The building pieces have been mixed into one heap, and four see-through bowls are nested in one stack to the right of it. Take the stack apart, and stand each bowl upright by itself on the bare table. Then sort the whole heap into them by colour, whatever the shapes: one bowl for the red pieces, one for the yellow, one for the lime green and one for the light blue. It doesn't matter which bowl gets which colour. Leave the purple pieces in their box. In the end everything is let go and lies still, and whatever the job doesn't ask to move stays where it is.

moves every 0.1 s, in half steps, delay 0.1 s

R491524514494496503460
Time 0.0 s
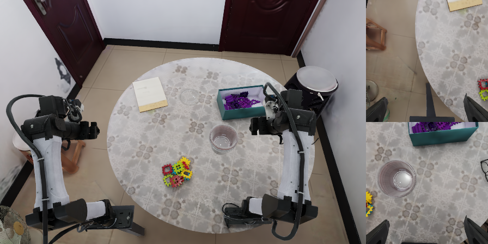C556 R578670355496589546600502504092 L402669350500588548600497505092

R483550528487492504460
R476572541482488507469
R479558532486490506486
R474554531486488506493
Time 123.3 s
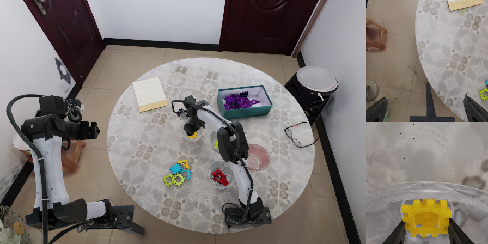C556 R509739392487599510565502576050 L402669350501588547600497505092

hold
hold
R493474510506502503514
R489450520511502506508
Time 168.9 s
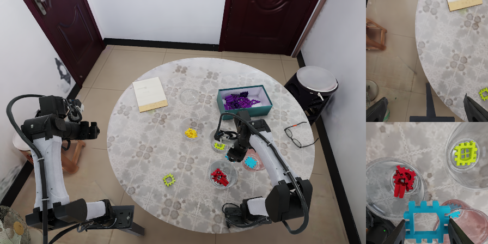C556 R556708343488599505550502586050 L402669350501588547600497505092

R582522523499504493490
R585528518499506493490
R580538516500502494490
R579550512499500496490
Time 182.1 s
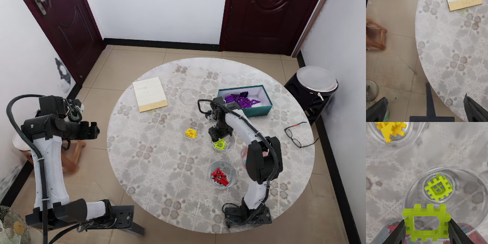C556 R542720371497600507585499552050 L402669350501588547600497505092

R532544504494494503490
R520536503499494504490
R514532503500496506490
R513534499
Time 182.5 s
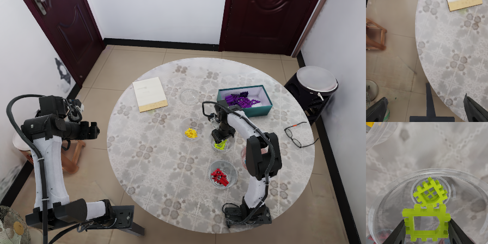C556 R546728373498600505584499554050 L402669350501588547600497505092

R513532496
R511524497
R511520497
R510518499
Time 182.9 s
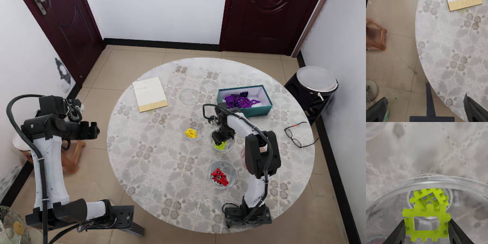C556 R547733373498600504584500555050 L402669350501588547600497505092

R511518497
R511518497
R511514497
R509508497
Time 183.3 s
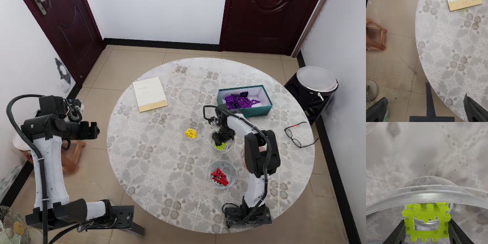C556 R548736373498600504584500555050 L402669350501588547600497505092

R509504497
R506502497
R506502497
R506500497
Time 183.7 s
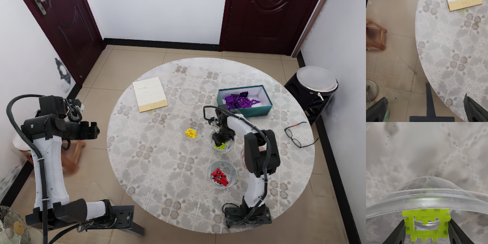C556 R548737373497600504584500555050 L402669350501588547600497505092

R506498497
R503496500
R500496500
R499494501
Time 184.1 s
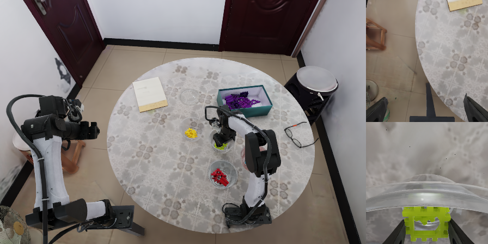C556 R549738373496600503584502555050 L402669350501588547600497505092

R500494500
R501492501
R501492501
R500494503
R500494503
R500494503
R500494503
R500494503
R501496501
hold
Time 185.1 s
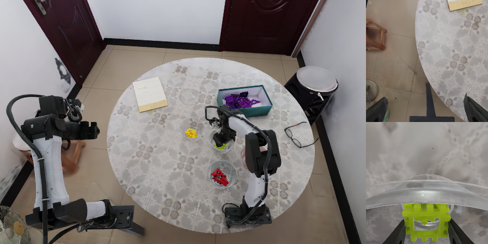C556 R549737373495600504584502555050 L402669350501588547600497505092

hold
hold
hold
R497474514507500501514
R494448528514500503508
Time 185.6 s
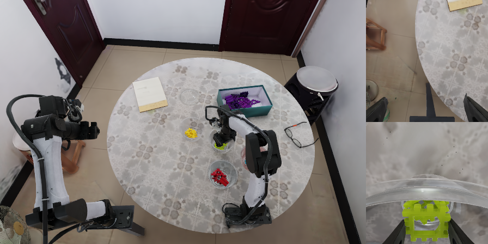C556 R549737373495600504584502555051 L402669350501588547600497505092

R497408514514500503500
R500376500513500504500
R503368489516500507521
R503376489521500510521
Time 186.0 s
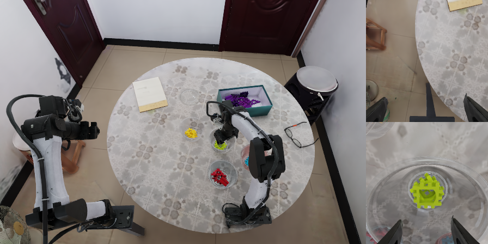C556 R549724372494600507584501555063 L402669350501588547600497505092

R503392475518500513511
R503400463515498513500
R502414462514498514500
R502422465514498514500
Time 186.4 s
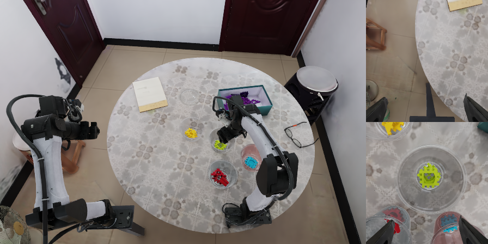C556 R551706365489598516584500554078 L402669350501588547600497505092

R500452480510498510500
R496476493504498507500
R494496503
R493502504
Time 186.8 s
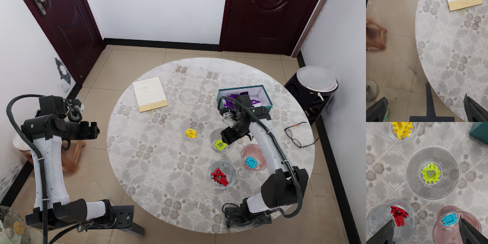C556 R552698361485596522584500554078 L402669350501588547600497505092

R496502504
R496502504
R496502504
R497502506
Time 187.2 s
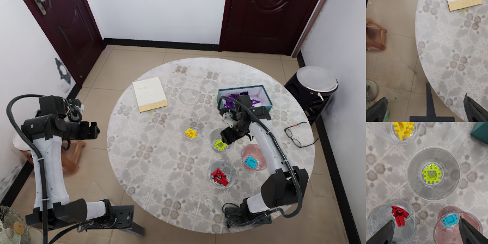C556 R552698361484596522584501555078 L402669350501588547600497505092

R497502506
R499502504
hold
hold
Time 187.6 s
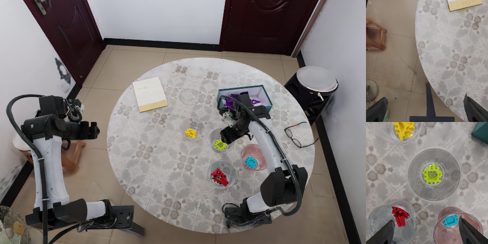C556 R551698362484596521584502555078 L402669350501588547600497505092

hold
hold
hold
hold
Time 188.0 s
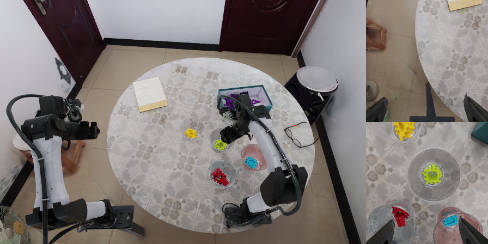C556 R551698362484596521584502555078 L402669350501588547600497505092

hold
hold
hold
hold
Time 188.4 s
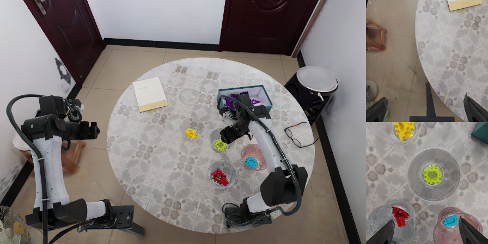C556 R551698362484596521584502555078 L402669350501588547600497505092

hold
hold
hold
hold
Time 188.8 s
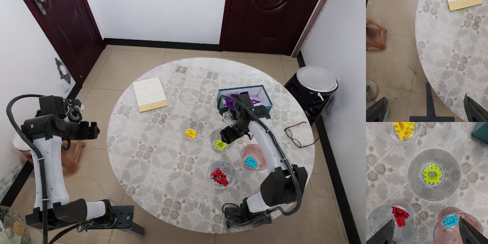C556 R551698362484596521584502555078 L402669350501588547600497505092

done
